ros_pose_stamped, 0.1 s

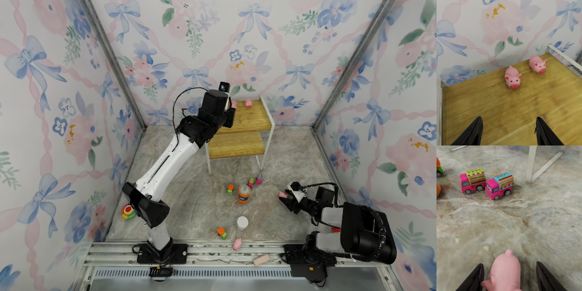R 249 -253 23, 62 62 -48, 70 -71 -1, 53. L 432 47 412, 87 -30 -39, -33 -94 0, 54. Camera -126 75 878, 63 0 -78, 0 -100 0
right_pose: {position: {x: 0.2493, y: -0.2529, z: 0.0225}, orientation: {x: -0.797, y: -0.325, z: -0.470, w: 0.195}}
right_gripper: {position: 0.0532}
left_pose: {position: {x: 0.4321, y: 0.0474, z: 0.4120}, orientation: {x: 0.821, y: -0.140, z: 0.546, w: 0.090}}
left_gripper: {position: 0.0537}

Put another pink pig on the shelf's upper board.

right_pose: {position: {x: 0.2459, y: -0.2502, z: 0.0187}, orientation: {x: -0.800, y: -0.324, z: -0.465, w: 0.198}}
right_gripper: {position: 0.0539}
left_pose: {position: {x: 0.4347, y: 0.0393, z: 0.4176}, orientation: {x: 0.812, y: -0.148, z: 0.556, w: 0.101}}
left_gripper: {position: 0.0538}
